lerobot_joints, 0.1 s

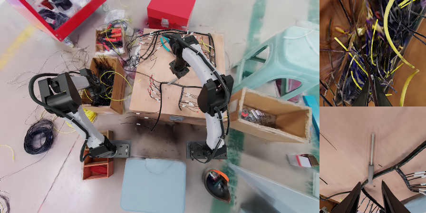R joints 22 137 126 -79 1 73, 436 -98 368, 2 0 -100, -78 -62 -2, 39. L joints 22 132 73 -20 0 0, 391 429 190, 18 8 -98, 37 -93 0, 7. Camera 54 -1 1011, 28 0 -96, 1 -100 0
{"right_j1.pos": 21.8, "right_j2.pos": 136.8, "right_j3.pos": 126.5, "right_j4.pos": -79.2, "right_j5.pos": 1.0, "right_j6.pos": 73.4, "right_grip.pos": 42, "left_j1.pos": 21.9, "left_j2.pos": 132.3, "left_j3.pos": 72.9, "left_j4.pos": -19.7, "left_j5.pos": 0.2, "left_j6.pos": 0.3, "left_grip.pos": 8}

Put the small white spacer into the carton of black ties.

{"right_j1.pos": 22.4, "right_j2.pos": 138.8, "right_j3.pos": 126.6, "right_j4.pos": -79.2, "right_j5.pos": 0.7, "right_j6.pos": 74.0, "right_grip.pos": 41, "left_j1.pos": 21.9, "left_j2.pos": 132.3, "left_j3.pos": 72.9, "left_j4.pos": -19.7, "left_j5.pos": 0.2, "left_j6.pos": 0.3, "left_grip.pos": 0}
